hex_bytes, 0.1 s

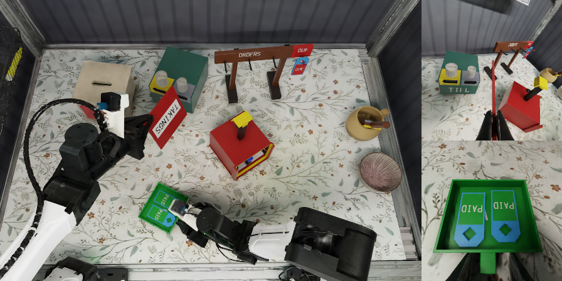R -64 913 163, -70 62 36, 45 -1 89, 38. L -140 674 342, 56 29 78, 82 -33 -46, 4. Camera 928, 1 92 40, 100 -1 0

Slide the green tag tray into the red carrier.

8027FC802800800800952800800800800800800FFF
